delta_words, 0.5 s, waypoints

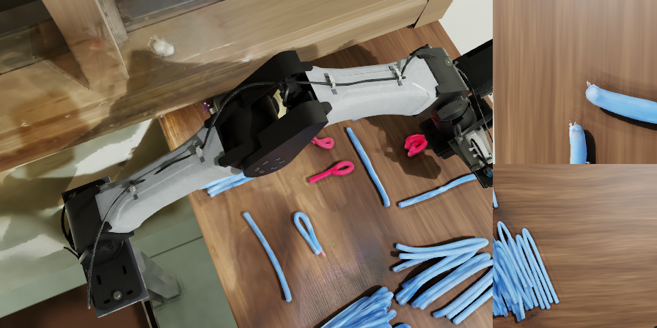R 222 446 -207, 46 88 16, 35 -1 -94, 92. L 379 743 303, 57 81 -14, -80 50 -33, 4. Camera 758, 0 94 34, 100 0 0

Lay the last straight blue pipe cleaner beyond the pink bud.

R tipaway 0 L right 2 up 1 near 1 tipaway 0 close 4
